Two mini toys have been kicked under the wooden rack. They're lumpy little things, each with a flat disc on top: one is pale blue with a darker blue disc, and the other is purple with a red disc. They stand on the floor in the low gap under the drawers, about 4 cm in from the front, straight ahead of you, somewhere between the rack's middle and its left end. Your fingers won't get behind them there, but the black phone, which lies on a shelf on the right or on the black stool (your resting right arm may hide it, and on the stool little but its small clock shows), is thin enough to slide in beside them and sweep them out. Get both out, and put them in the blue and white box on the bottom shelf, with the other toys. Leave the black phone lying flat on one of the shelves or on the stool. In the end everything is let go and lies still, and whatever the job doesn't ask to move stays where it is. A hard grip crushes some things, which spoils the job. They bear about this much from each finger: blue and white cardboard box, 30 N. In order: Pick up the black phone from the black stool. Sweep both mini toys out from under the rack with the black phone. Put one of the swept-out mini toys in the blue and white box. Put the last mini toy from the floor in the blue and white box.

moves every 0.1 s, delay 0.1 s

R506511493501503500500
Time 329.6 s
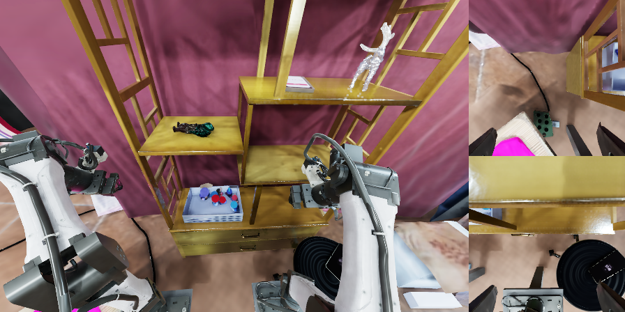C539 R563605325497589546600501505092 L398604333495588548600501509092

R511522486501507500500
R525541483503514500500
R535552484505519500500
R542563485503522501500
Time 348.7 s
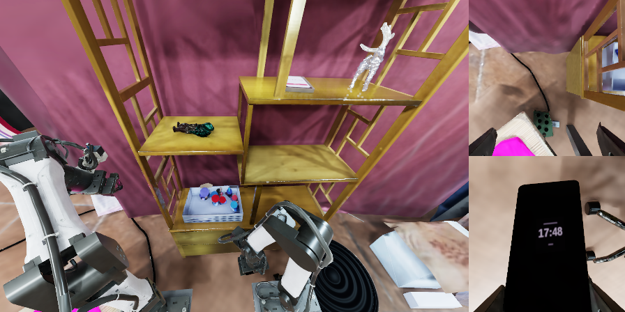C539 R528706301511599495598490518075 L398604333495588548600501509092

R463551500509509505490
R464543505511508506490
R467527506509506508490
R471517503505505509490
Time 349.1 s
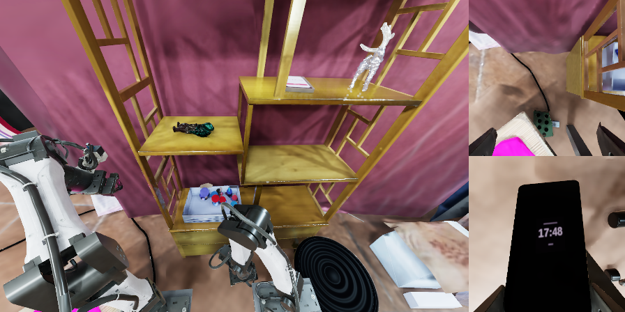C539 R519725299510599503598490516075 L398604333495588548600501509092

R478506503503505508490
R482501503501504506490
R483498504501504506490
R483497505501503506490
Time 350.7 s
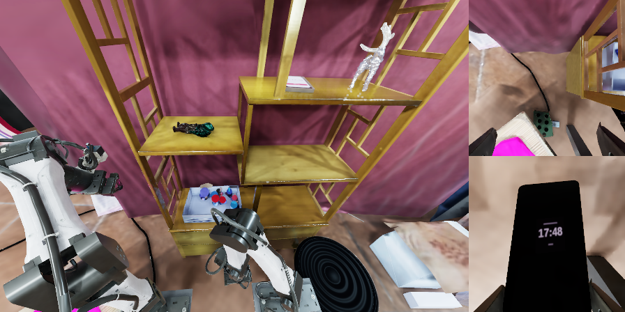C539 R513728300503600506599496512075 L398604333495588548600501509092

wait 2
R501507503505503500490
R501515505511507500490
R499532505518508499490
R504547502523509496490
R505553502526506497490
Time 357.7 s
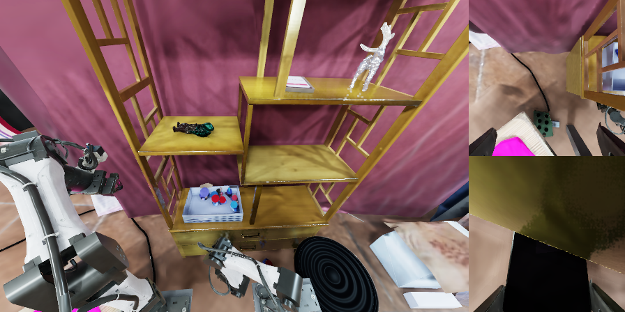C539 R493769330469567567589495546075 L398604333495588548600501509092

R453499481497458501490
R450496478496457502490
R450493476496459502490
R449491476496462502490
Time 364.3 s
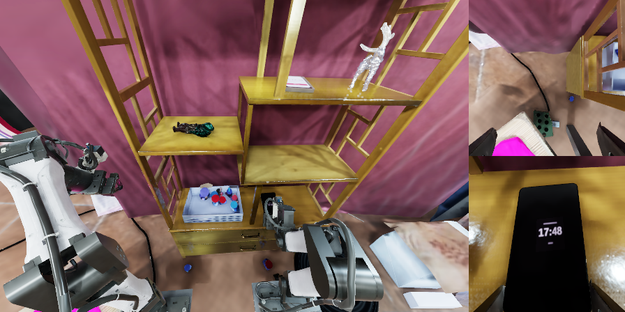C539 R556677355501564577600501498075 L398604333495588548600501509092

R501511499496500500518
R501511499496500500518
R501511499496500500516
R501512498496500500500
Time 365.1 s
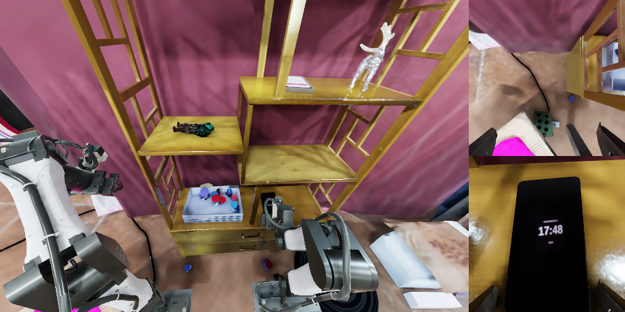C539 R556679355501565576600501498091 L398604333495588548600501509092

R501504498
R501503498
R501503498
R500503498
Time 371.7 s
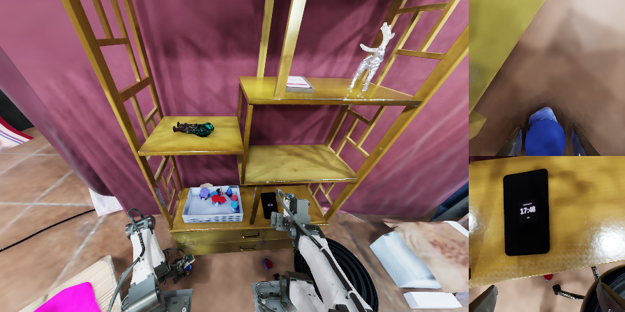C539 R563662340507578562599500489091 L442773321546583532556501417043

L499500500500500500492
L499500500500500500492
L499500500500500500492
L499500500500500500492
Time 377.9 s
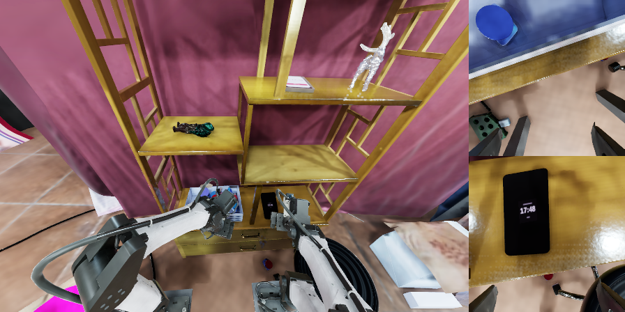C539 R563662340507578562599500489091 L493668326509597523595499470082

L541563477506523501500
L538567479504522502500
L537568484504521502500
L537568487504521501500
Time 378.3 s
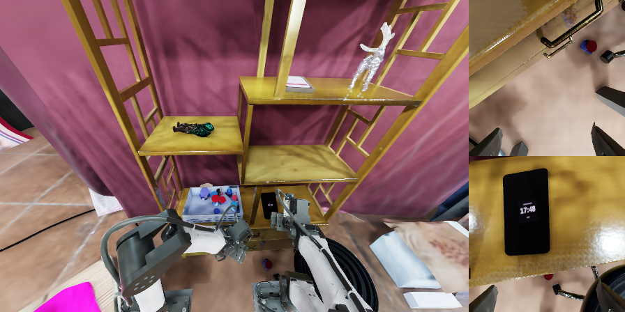C539 R563662340507578562599500489091 L510692319518594527585499447082

L536569490504521500500
L536569493504521499500
L541567497505521496500
L548565500506521493500
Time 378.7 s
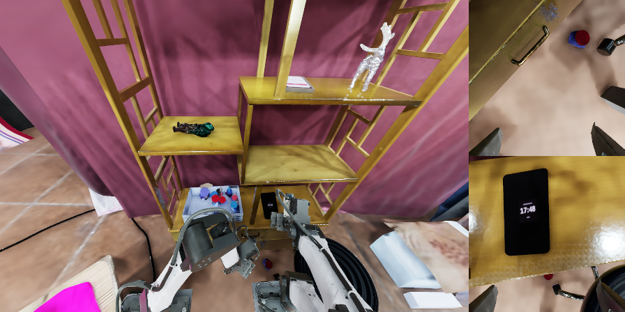C539 R563662340507578562599500489091 L520718315525593528573501432082

L550565499506521492500
L550567497505521491500
L552565498506522490500
L555562500506522490500
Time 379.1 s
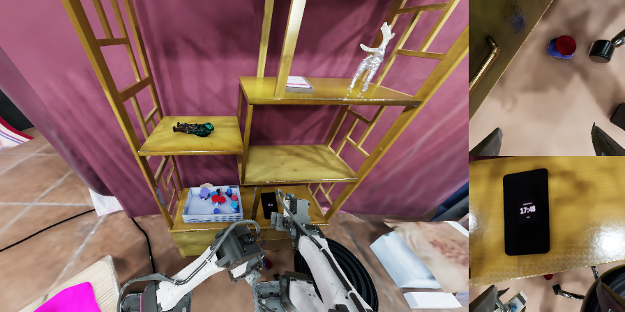C539 R563662340507578562599500489091 L534743315538588529560501420082

L551546511506520490500
L547531522506517490500
L537511526505512492500
L526499528503508494500
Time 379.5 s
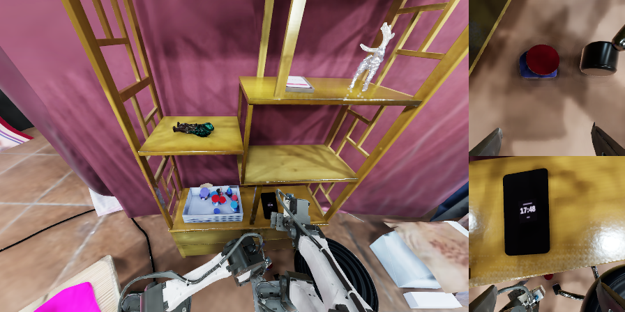C539 R563662340507578562599500489091 L547761317550583526546501411082

L515494520502505496500
L510496512501504498500
L507498505500504499500
L507498504500504498500
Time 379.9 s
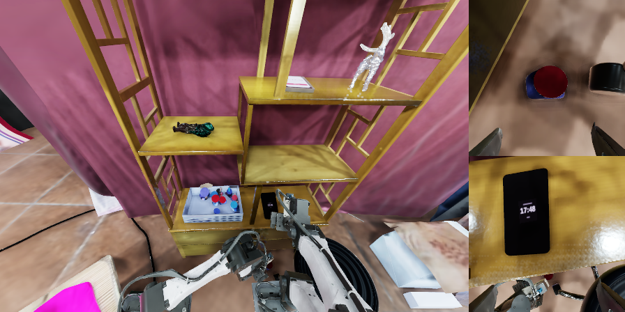C539 R563662340507578562599500489091 L551761322553581527544501410082

L507497505500504498500
L507497505500503498500
L506497505
L503498503
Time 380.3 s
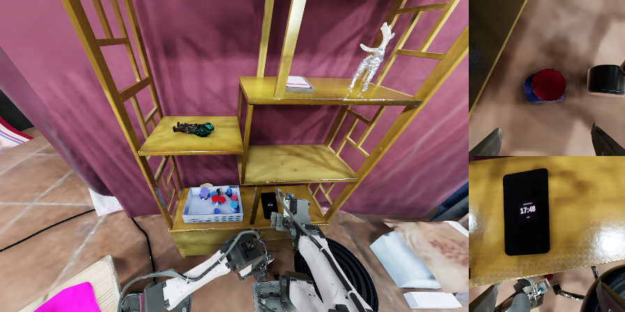C539 R563662340507578562599500489091 L552761322554580525542500409082

hold
hold
hold
hold
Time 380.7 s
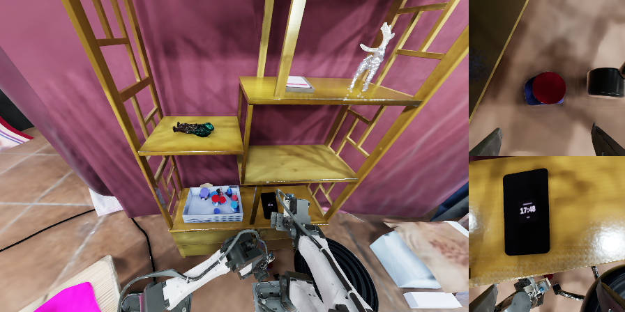C539 R563662340507578562599500489091 L553761323555580525541500409082

L504506505502495497500
L507513509503490493500
L512520511504489493500
L515525511503490494500
L518519512502494496500
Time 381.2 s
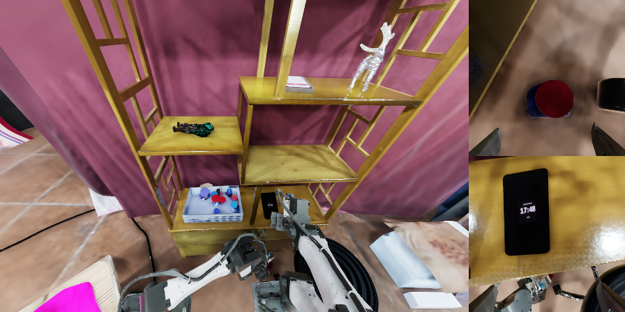C539 R563662340507578562599500489091 L556766326558576530545500411082

L518514509501497499500
L514508506
L511504504
L505503501500498499495
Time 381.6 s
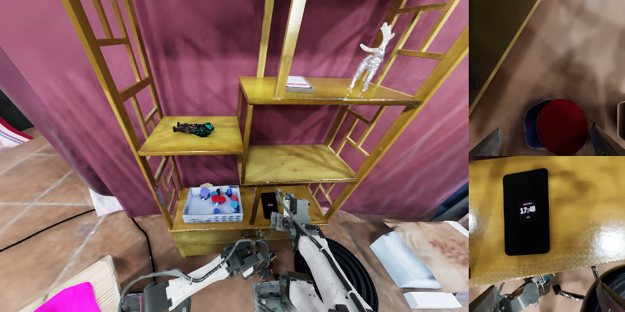C539 R563662340507578562599500489091 L561771329559574532547500412082

L501503499500498500495
L499502498500498500492
L500501498500498500492
L500500498500498500492
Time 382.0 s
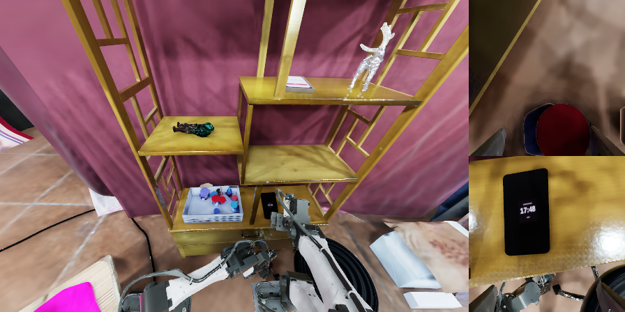C539 R563662340507578562599500489091 L561772330559574532547500412074

L500500498500498500492
L500500499500498500492
L500501498500498500492
L501500498500499500492
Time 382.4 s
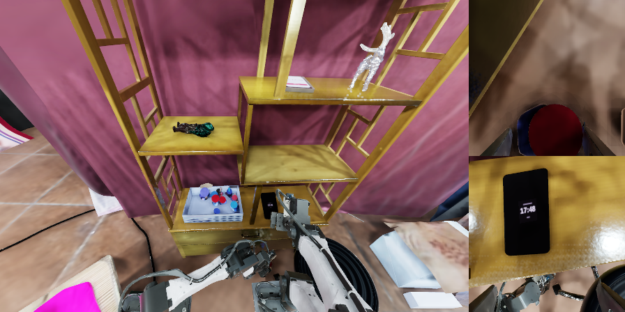C539 R563662340507578562599500489091 L561772330559574532548500412062

L501500498500500500492
L500501499500500500492
L500500499500500500495
L500500499499500500495
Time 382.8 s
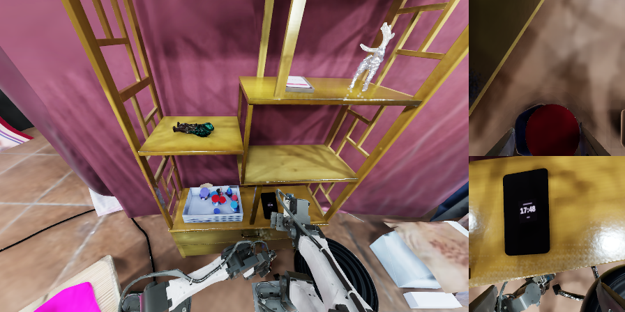C539 R563662340507578562599500489091 L561772330558574533549501413057

L500501499499500500506
hold
L493493497
L487485496501499499500
L482465479499502504500
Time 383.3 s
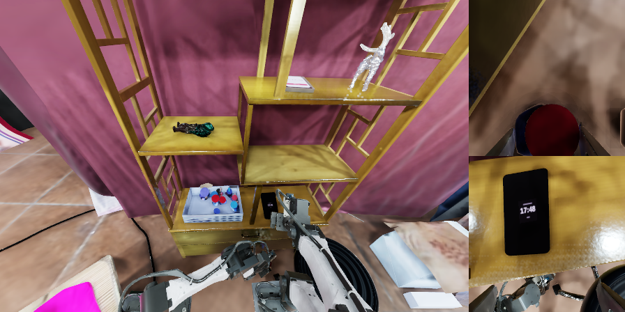C539 R563662340507578562599500489091 L560771329559574534549501413056

L484446467497504508500
L490423479493503513506
L497405500490500515500
L498393514492492509506
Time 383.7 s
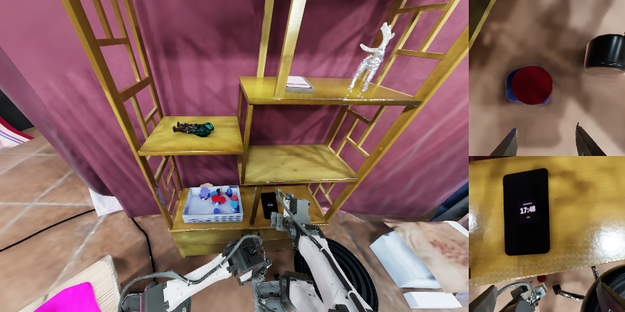C539 R563662340507578562599500489091 L546762316542588523546501411051

L500500500500500500500
L500500500500500500506
L476521489496501509500
L483496493497501507506
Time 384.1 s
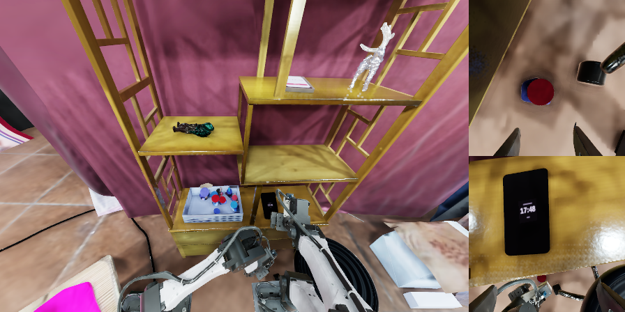C539 R563662340507578562599500489091 L546752317536591521549500413047

L512482508502501496500
L512482508502501496506
L512482508502501496500
L512482508502501496506
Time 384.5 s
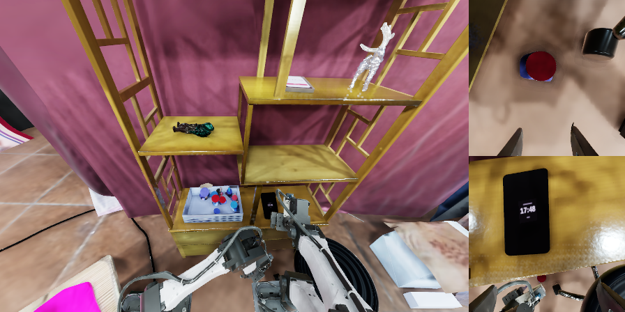C539 R563662340507578562599500489091 L542753315532593518549501413042

L511484507502501497500
L508488504502501498506
L502495501
L498500499500501500506
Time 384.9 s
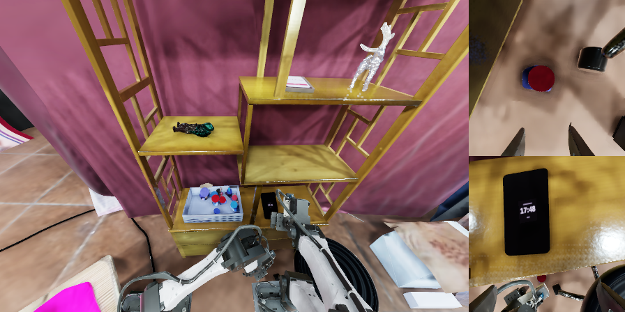C539 R563662340507578562599500489091 L546749317535591520548501413038

L497502499
L499501500500500500506
hold
L500500500500500500506
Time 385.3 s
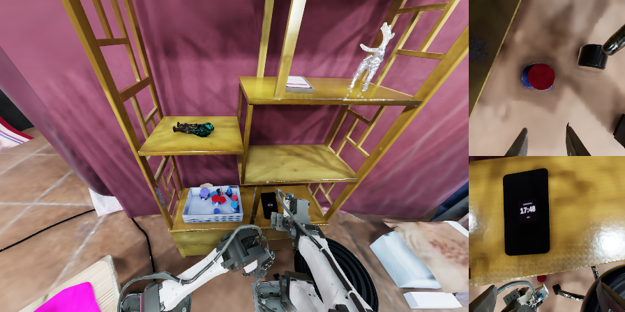C539 R563662340507578562599500489091 L545749317535592520548501412033

L500500500
L500500500500500500506
hold
L500501500500500500506
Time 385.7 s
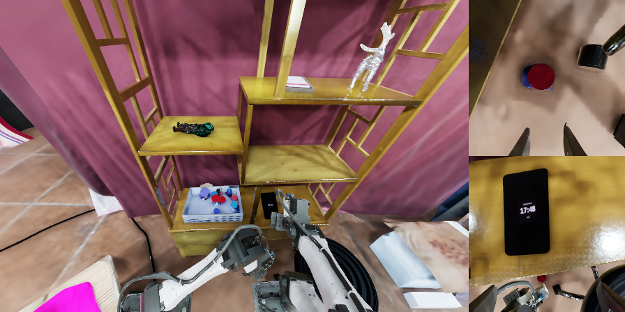C539 R563662340507578562599500489091 L545749317535592520548501412028

hold
L500500500500500500506
L500501500
L500500500500500500506
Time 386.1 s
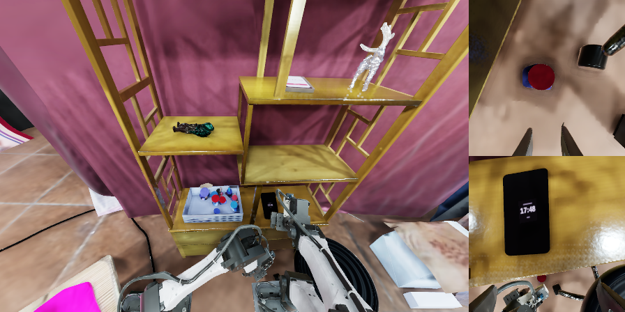C539 R563662340507578562599500489091 L545749317535592520548501412024

hold
L500501500500500500506
hold
L500501500500500500506
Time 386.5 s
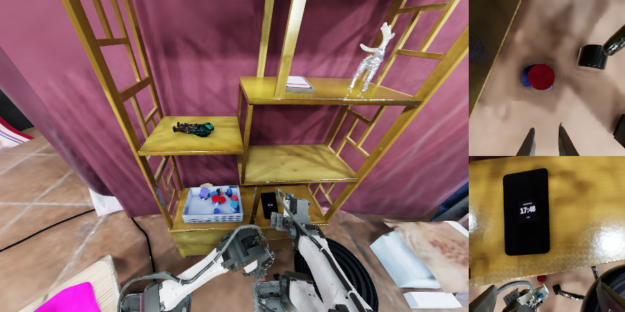C539 R563662340507578562599500489091 L545749317535592520548501412019

hold
L500501500500500500506
hold
L500501500500500500506
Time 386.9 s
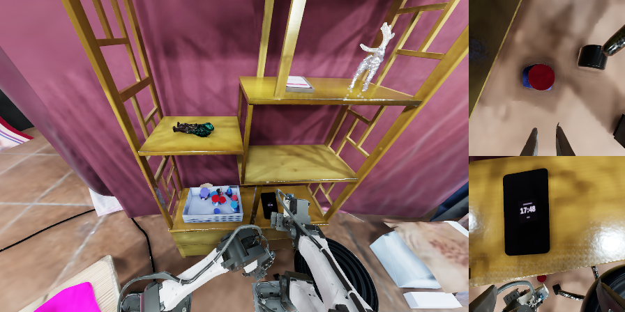C539 R563662340507578562599500489091 L545749317535592520548501412015

hold
L500501499500500500506
hold
L499501500500500500506
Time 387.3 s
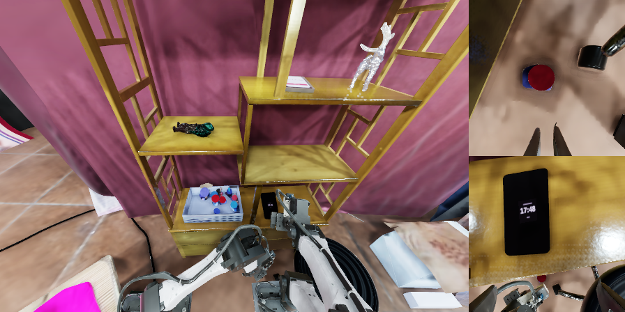C539 R563662340507578562599500489091 L545749317535591520548501412010

hold
L499501500500500501506
hold
L499501499500500501506
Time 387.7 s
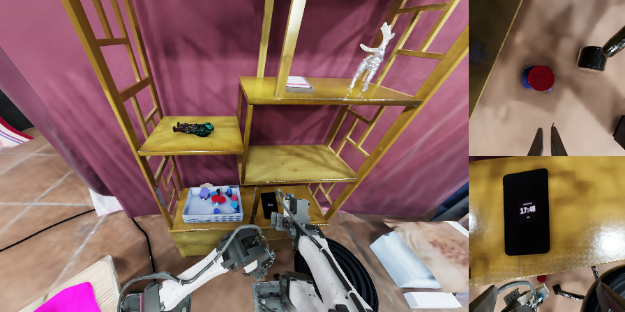C539 R563662340507578562599500489091 L546749317535591520548501412006

hold
L499501500500500500506
hold
L499501500500500501506
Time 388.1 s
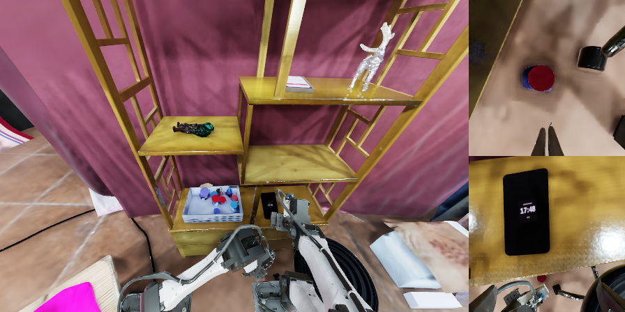C539 R563662340507578562599500489091 L546749317535591520548501412001

hold
hold
hold
hold
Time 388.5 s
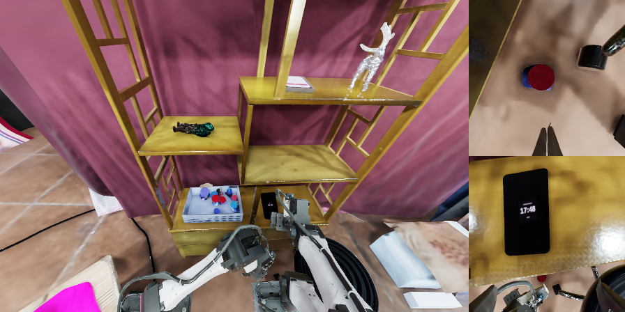C539 R563662340507578562599500489091 L545749317535592520548501412000

L501504503500501499540
L502509505501503498540
L505515508502504496540
L503522510502504495537
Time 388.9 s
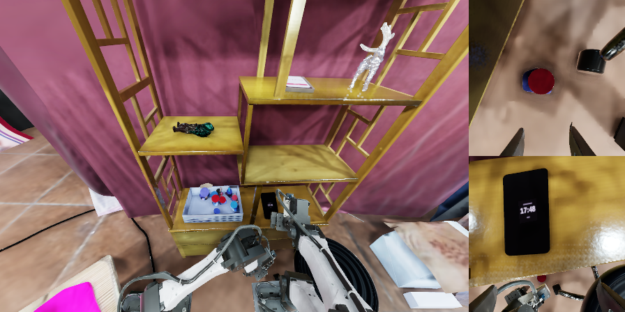C539 R563662340507578562599500489091 L547749318537590521546502411045

L498526510501503496525
L497524510501502497508
L499518508500502497500
L500513505
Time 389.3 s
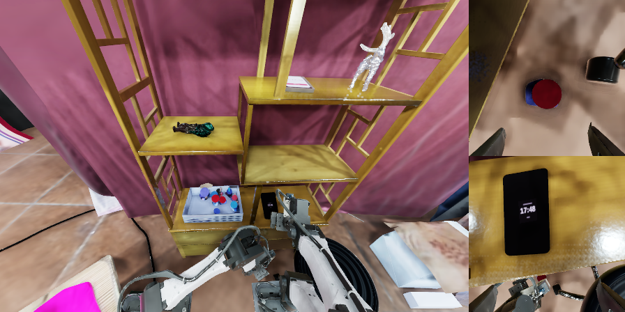C539 R563662340507578562599500489091 L549755322542588523544502410076

L499509502
L498508500
L497508499
L496508499
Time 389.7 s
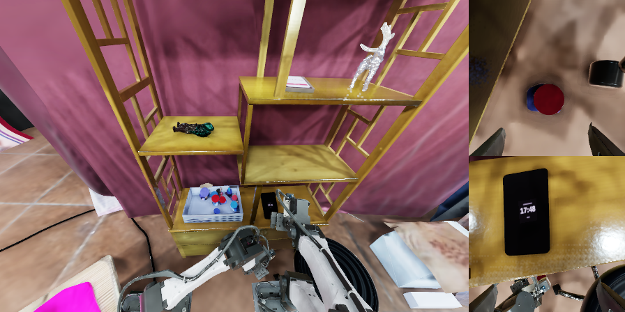C539 R563662340507578562599500489091 L550756323544587523543502410076

L496508499
L496508499
L495507499
L497503500
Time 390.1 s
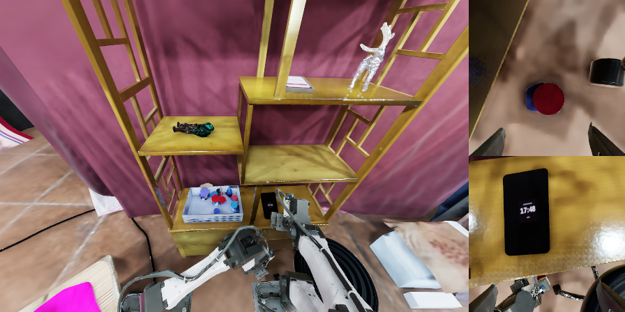C539 R563662340507578562599500489091 L549757323544587522543501410076

hold
hold
hold
hold
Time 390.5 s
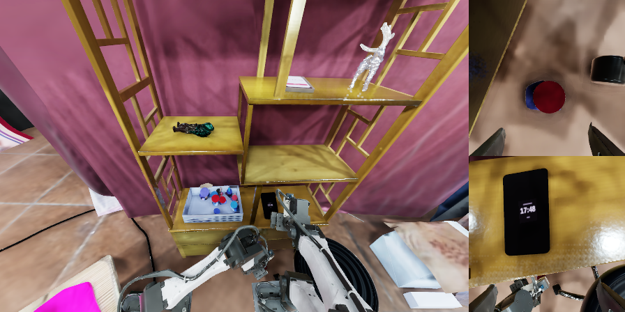C539 R563662340507578562599500489091 L548758323544587521543501410076

L501508499
L500516497
L499527499499501502500
L496533500498501504500
L501528504499501503500
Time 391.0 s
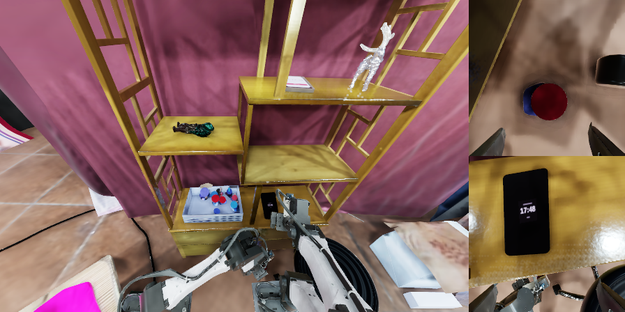C539 R563662340507578562599500489091 L549763323544587521543501410076

L505521507
L508515508
L509512507
L505510504499499501500
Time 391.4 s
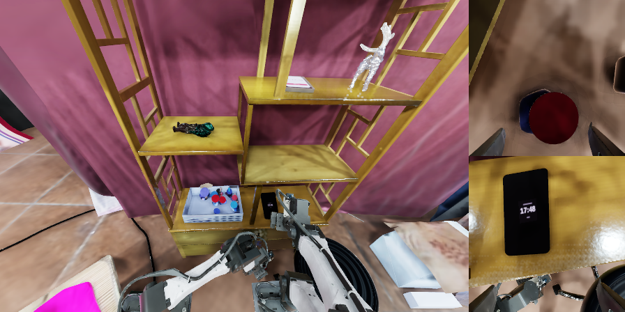C539 R563662340507578562599500489091 L552770325543588521542501409076

L501508502
L498506500499499502494
L497504499499499502494
L496503499499499502488
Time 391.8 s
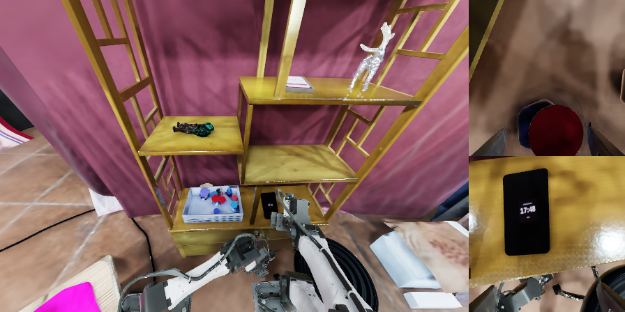C539 R563662340507578562599500489091 L553772327543588521542501409073

L496503499499499502488
L496503499499499502488
L498502499499499501488
L498502500499499501488
